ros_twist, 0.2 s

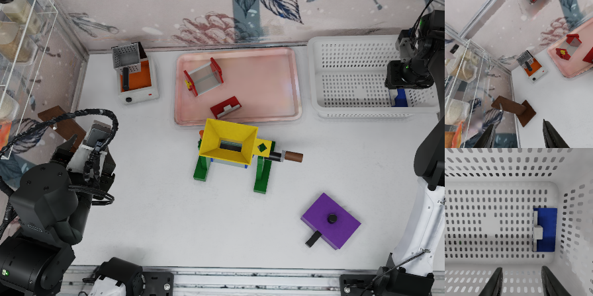R 524 -395 106, 30 1 -95, 0 -100 -1, 41. L 233 304 365, 91 13 -39, -13 -80 -59, 49. Camera -11 7 905, 40 8 -91, 2 -100 -8

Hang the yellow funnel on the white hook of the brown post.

right_twist: {linear: {x: -0.006, y: 0.001, z: -0.030}, angular: {x: -0.02, y: 0.01, z: -0.02}}
right_gripper: {position: 0.040}
left_twist: {linear: {x: -0.003, y: -0.080, z: -0.041}, angular: {x: 0.29, y: 0.11, z: -0.27}}
left_gripper: {position: 0.043}
